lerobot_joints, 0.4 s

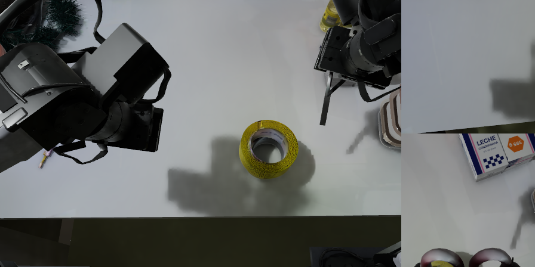R joints 25 86 85 -67 20 41, 333 -260 226, 45 -19 -87, -40 -92 0, 60. L joints -45 90 88 -73 -12 -35, 244 106 213, 34 -5 -94, -20 -98 -3, 75. Camera 9 -7 699, 41 0 -91, -5 -100 -2
{"right_j1.pos": 24.6, "right_j2.pos": 86.5, "right_j3.pos": 84.7, "right_j4.pos": -67.0, "right_j5.pos": 20.5, "right_j6.pos": 40.6, "right_grip.pos": 65, "left_j1.pos": -45.0, "left_j2.pos": 89.6, "left_j3.pos": 88.0, "left_j4.pos": -73.3, "left_j5.pos": -12.5, "left_j6.pos": -34.6, "left_grip.pos": 82}

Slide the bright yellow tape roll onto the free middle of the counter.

{"right_j1.pos": 21.4, "right_j2.pos": 79.9, "right_j3.pos": 79.4, "right_j4.pos": -57.3, "right_j5.pos": 20.4, "right_j6.pos": 27.1, "right_grip.pos": 21, "left_j1.pos": -51.3, "left_j2.pos": 98.3, "left_j3.pos": 94.9, "left_j4.pos": -71.9, "left_j5.pos": -13.8, "left_j6.pos": -40.5, "left_grip.pos": 75}
